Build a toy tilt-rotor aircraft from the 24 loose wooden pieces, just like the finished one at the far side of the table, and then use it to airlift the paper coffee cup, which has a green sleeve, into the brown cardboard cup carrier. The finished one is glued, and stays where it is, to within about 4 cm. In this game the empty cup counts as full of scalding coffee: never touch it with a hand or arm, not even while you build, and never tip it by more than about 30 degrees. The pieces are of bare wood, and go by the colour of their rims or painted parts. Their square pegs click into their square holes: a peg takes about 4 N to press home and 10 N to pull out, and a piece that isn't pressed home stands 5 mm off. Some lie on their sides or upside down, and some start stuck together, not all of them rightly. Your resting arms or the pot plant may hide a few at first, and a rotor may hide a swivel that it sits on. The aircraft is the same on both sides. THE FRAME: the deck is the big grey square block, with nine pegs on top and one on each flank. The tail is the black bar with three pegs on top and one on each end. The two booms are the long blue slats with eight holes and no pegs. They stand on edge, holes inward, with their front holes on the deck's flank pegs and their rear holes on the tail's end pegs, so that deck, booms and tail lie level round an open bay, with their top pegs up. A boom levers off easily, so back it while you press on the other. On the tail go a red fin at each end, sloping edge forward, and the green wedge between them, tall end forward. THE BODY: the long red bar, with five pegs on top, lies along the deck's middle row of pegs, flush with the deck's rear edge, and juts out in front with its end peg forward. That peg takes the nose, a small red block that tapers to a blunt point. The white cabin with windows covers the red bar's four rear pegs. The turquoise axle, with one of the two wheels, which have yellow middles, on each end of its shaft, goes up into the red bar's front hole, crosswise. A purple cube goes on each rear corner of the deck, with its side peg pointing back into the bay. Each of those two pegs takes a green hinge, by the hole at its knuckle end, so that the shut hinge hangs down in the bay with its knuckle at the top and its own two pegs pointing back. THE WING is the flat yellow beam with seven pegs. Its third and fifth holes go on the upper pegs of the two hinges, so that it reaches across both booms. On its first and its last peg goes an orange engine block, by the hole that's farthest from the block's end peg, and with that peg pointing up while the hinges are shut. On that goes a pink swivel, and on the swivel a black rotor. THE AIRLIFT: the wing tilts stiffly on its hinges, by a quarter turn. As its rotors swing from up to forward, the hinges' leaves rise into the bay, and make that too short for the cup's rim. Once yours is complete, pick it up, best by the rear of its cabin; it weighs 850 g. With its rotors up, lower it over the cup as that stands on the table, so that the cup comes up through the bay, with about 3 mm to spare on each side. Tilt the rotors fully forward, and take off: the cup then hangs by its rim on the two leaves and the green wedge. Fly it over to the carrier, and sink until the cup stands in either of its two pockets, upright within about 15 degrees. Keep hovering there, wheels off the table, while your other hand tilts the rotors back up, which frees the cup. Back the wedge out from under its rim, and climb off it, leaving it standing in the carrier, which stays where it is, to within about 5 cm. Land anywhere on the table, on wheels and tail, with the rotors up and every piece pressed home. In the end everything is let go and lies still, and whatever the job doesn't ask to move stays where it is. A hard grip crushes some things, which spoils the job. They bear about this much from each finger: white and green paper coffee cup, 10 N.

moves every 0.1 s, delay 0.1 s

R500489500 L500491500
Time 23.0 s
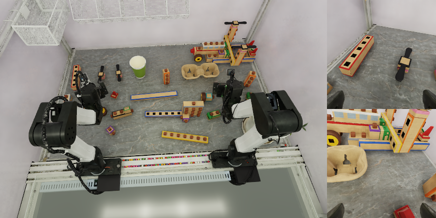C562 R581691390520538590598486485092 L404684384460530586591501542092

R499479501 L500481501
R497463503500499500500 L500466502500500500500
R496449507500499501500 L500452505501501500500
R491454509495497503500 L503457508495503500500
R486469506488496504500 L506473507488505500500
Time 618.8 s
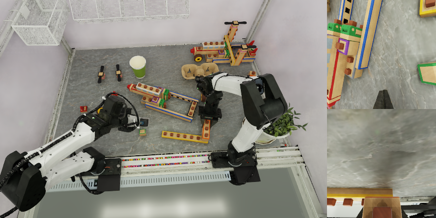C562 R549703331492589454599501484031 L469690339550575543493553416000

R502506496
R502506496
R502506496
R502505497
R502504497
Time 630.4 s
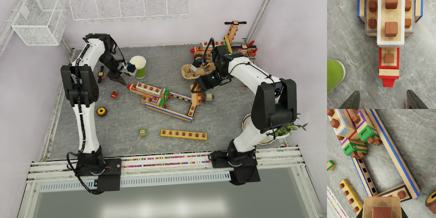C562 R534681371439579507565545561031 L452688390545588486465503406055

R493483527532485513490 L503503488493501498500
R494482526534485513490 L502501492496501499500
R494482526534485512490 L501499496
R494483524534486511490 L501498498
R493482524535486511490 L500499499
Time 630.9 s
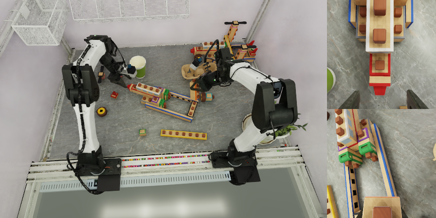C562 R533682378430569519551529581031 L452689388547586481465499406055

R489485525535486510490
R484488527536486509490
R479491526529488508490 L500498501
R477495522521491507490 L500498501
R476496517515494506490 L500498501
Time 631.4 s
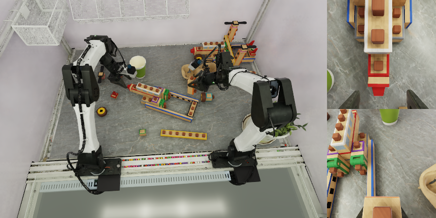C562 R528685386424559528540508591031 L453689388547586481464498407055

R478494512511495505490 L500498501
R483494511509497505490 L500498501
R490493510507498505490 L500498501
R492493509506499504490 L500498501
R492494508505500504490 L500498501
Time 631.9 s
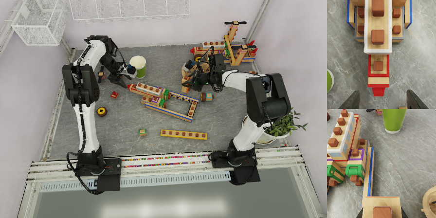C562 R524686387422556529537504593031 L453689388547586480464498407055

R490495507504499504490 L500498501
R490497507504500503490 L500498501
R491497507504500503490 L500498501
R493495507504500503490 L500498501
R496494507504500503490 L499499501
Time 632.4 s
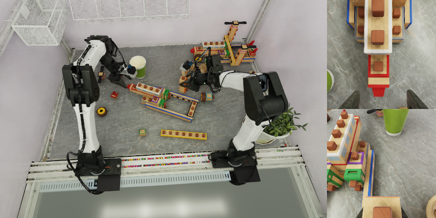C562 R520687388421555528536504593031 L453689388547586480464498407055

R498494506504501503490 L499499501
R498492506504501503490 L499499501
R498492505504500502490 L500499501
R498493505504500502490 L500499501
R498494504503500502490
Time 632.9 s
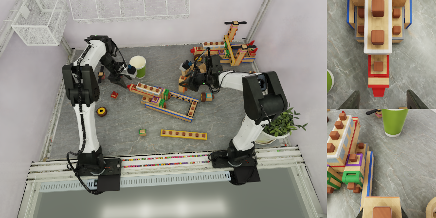C562 R520687389421554530537503593031 L453689388547586481464498407055

R499494503503500502490
R499496501
R499498499
R499498499
R499498499
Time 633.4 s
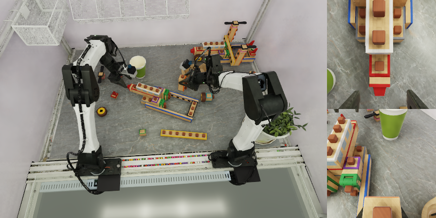C562 R520686390421552531537501593031 L453689388547586481464499407055

R499498499
R500498499
R500498499
R499499499
R500499499
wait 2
L505502500
L510505500500502499500
L512511499
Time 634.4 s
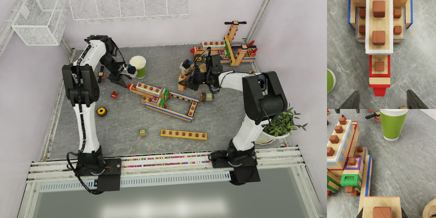C562 R520686389420552531537502593031 L454689388547586481463499407055

L512516498
L511520497
L510518499
L508512502
L507508504502498499500
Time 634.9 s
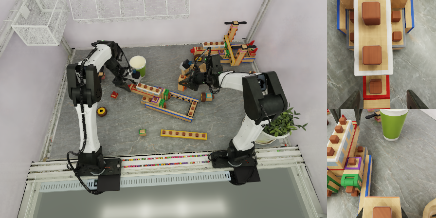C562 R520686389420552530537502593031 L458697385546586478461497408055

L506505504502498499500
L506505503502498499500
L507506501
L506504502
L505504502
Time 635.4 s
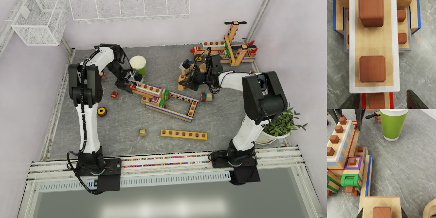C562 R520686389420552530537502593031 L460700385546587480461499408055

L505504503
L504503502
L503501502
L502500502
L502499501
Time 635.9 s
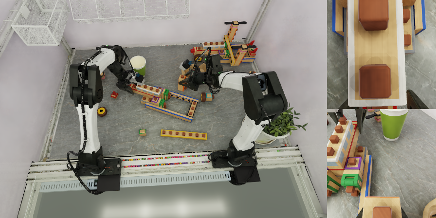C562 R520686389420552530537502593031 L460701386546587480461500408055

hold
hold
hold
hold
L501499501499499499460
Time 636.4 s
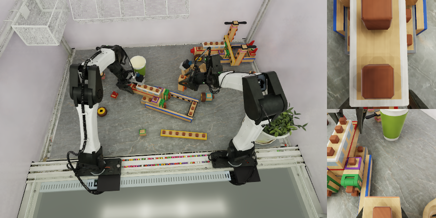C562 R520686389420552530537502593031 L460701386546587481463499407045

L502499500500499499460
L502499500500499499464
L501499500499499499470
L501499500499499499469
L501499500499500499469
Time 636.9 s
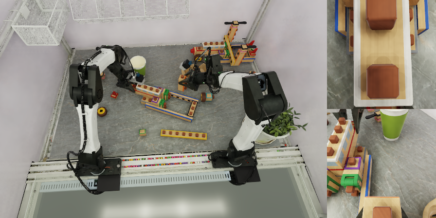C562 R520686389420552530537502593031 L460701386546587481463500407031

R500496496493502499490
R500494493486505498490
R502490490480508497490
R502486491478510496490
R504489488477511494490
R505495485475512493490
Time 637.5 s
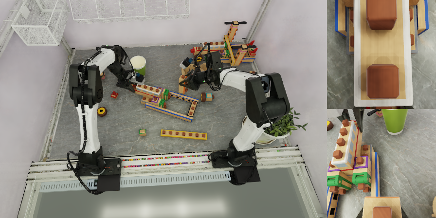C562 R520682385424560524544521587031 L461701386546587481463500407031

R507502481473513492490
R508504480473513491490
R509505479474513490490
R510503479475513489490 L501502499
R511503478476513489490 L501502499
